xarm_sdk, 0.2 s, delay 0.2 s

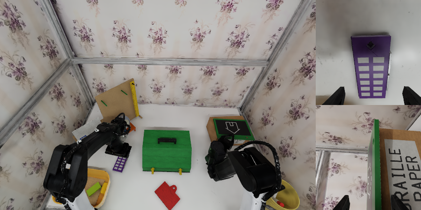R 404 -355 120, 69 -72 -6, -9 -1 -100, 49. L 320 244 59, 2 -2 -100, -19 -98 2, 75. Camera -55 17 851, 69 4 -72, 5 -100 -1
right.set_servo_cartesian([404.4, -355.4, 120.1, -93.2, -4.5, -136.2])
right.set_gripper_position(458)
left.set_servo_cartesian([319.6, 243.7, 59.3, 178.8, -1.1, -10.7])
left.set_gripper_position(693)

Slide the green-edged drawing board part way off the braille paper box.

right.set_gripper_position(0)
left.set_servo_cartesian([319.7, 243.7, 59.3, 178.8, -1.1, -10.7])
left.set_gripper_position(695)
